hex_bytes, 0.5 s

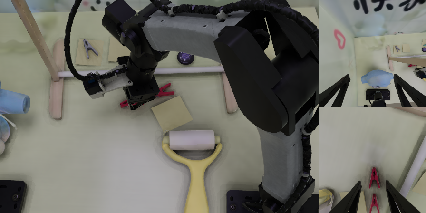R -76 662 338, -28 95 -10, -34 0 94, 53. L -420 381 394, 2 87 49, 100 1 -5, 93. Camera 703, -1 90 43, 100 1 0

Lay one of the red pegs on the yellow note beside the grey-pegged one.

7D680689781680B7E3735800800800800800800000
